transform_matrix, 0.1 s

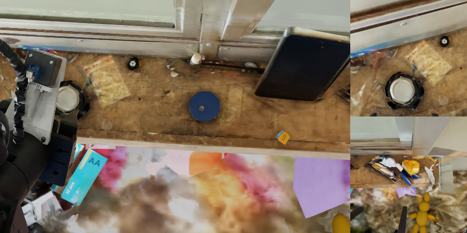R 271 -275 319, 47 0 -89, -1 -100 -1, 93. L 309 250 84, 59 -14 -79, -25 -97 -2, 46. Camera 238 105 726, 12 0 -99, 7 -100 1
right matrix: 0.885 -0.009 0.466 0.271 -0.011 -1.000 0.002 -0.275 0.466 -0.007 -0.885 0.319; gripper: 0.093
left matrix: 0.766 -0.252 0.591 0.309 -0.211 -0.968 -0.139 0.250 0.607 -0.018 -0.794 0.084; gripper: 0.046

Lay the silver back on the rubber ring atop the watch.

left matrix: 0.802 -0.195 0.564 0.295 -0.159 -0.981 -0.113 0.256 0.575 0.001 -0.818 0.083; gripper: 0.047
